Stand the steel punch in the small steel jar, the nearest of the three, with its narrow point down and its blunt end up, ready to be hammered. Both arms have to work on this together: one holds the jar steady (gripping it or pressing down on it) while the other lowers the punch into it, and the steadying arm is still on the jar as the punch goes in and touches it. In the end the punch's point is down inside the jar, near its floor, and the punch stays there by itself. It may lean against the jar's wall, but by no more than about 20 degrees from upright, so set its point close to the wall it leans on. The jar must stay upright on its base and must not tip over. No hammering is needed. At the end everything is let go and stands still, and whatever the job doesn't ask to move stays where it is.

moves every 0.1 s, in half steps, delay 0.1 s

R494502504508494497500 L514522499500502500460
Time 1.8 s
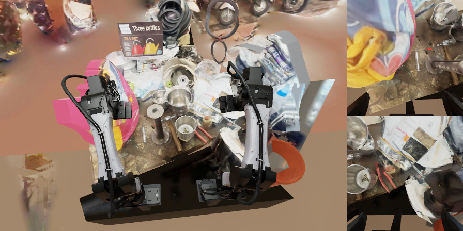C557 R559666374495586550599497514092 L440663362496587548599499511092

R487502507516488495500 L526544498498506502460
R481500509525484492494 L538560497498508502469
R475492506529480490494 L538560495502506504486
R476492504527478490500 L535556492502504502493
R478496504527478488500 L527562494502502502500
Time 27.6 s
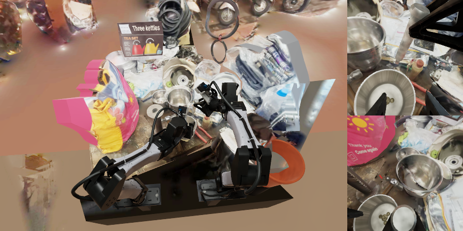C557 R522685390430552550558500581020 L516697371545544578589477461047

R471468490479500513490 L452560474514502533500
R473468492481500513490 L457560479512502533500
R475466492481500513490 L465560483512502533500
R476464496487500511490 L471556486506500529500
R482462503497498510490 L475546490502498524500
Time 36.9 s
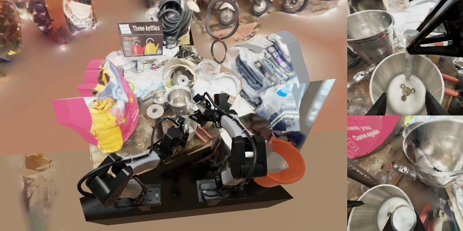C557 R517706386428556540557517580020 L510710370538543582591500458047

R508530495 L497536490490500505500
R508530495 L497536492488500505500
R508526495 L497536492488500503500
R510522495 L499534490490500503500
R510520495 L499536490490500505500
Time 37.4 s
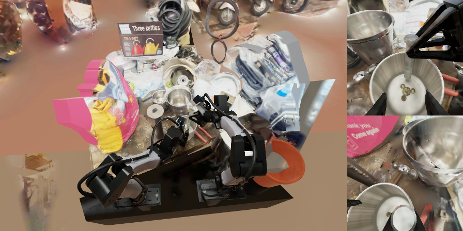C557 R517708386427556540557517580020 L510710370538543582591500458047

R510520495 L497536490490500505500
R510520495 L497536492488500505500
R510520495 L497536492488500503500
R510520495 L499534490488500503500
R510520495 L499534490490500505500
R508518497 L499534492490500505500
R508518497 L497536492490500503500
R508518497 L497536492488500503500
R508518497496504496490 L499536490488500505500
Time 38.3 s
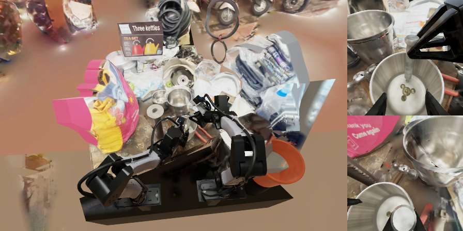C557 R518708386427555539557517581020 L510710370538543582591500458047

R508518497496504496490 L499534490490500505500
R508518497496504496490 L497534492490500503500
R508518497496504496490 L497534492488500503500
R508518497496504496490 L499536490488500505500
R506518496496504496490 L499536490490500505500
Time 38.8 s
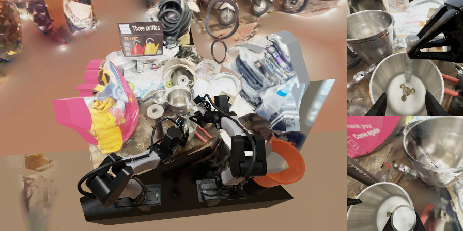C557 R518708386426555540556517581020 L510710370538543582591500458047

R506518496494504494490 L497534492490500505500
R508518497494504494490 L497536492488500505500
R508518499494504494490 L497536492488500503500
R508518499494504494514 L499534490488500503500
R508516499494504494508 L499536490490500505500
R508518499494504494506 L499534490490500505500
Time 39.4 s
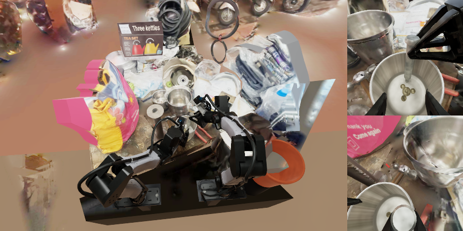C557 R518708386426554540556517581026 L510710370538543582591500458047

R506516498494504494500 L497536492490500505500
R506516498496504496500 L497536492488500503500
R506516496496504496500 L497536492488500503500
R506516496494504496500 L499536490488500503500
R506512498496504496514 L499536490490500505500
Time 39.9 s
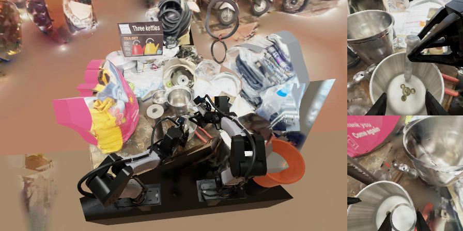C557 R518709386426555540556517581028 L510710370538543582591500458047

R506510500496504496514 L499534490490500505500
R506510500496504496507 L497536492490500505500
R506510500496504496500 L497536492488500503500
R506510500496504496500 L497536492488500503500
R506510500496504496500 L499536490488500505500
R519494493496504496500 L502506498498500500500
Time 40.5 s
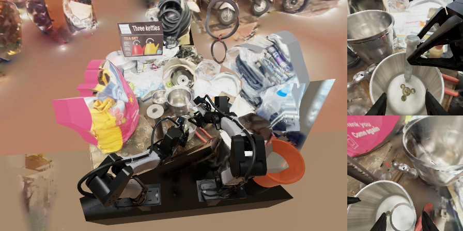C557 R518709386427555540557517581042 L510710370538543582591500458047

R529478486 L506476506506500494500
R527466492 L507468509509500493500
R530434494514498499500 L508470507507500492500
R537412491516496501500 L508472507506500494500
R538404495520494501500 L508476505504500494500
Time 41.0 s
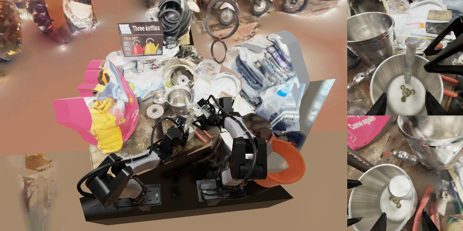C557 R525710380430561536561524576042 L510709370538542583591500458047

R530406498524492502500 L508478505504500494500
R524414496522490504500 L508478507504500494500
R512432501520492503500 L508452507511500491500
R501446508522492504500 L508426507515500485500
R493456508518492503500 L504402502522500480500
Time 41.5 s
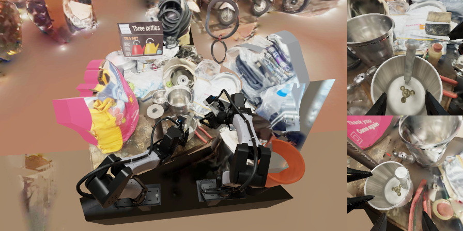C557 R532700378430561538561522576042 L510707370538540583591499458047

R494460506514494503500 L502392498524500478500
R494460506514496503500 L498398494522500480500
R495462508514496503500 L495408490519500481500
R495462508512496505500 L491424489515500485500
R495464508512496505500 L489436487513500489500
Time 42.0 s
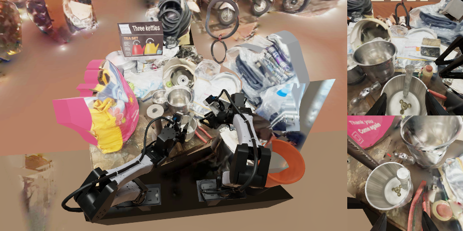C557 R532700378430560538560521578042 L508691368542524587591494458047

R493462508512496505500 L493466489506500494500
R493464508512496503500 L497488492500500498500
R493464508512496503500 L500512498496500504500
R493464508512496503500 L502518500494500506500
R493464508512496503500 L502522502494500506500
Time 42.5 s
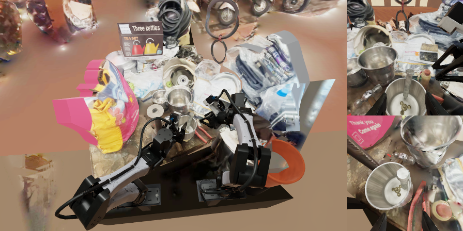C557 R532700378430560538560521578042 L506687366543521588590493458047

R493464508512496503500 L504526502494500506500
R494470504510496505500 L504526502494500506500
R494480500506498502500 L504526502492500505500
R496490500 L502526502492500505500
R498494500 L504526502494500506500
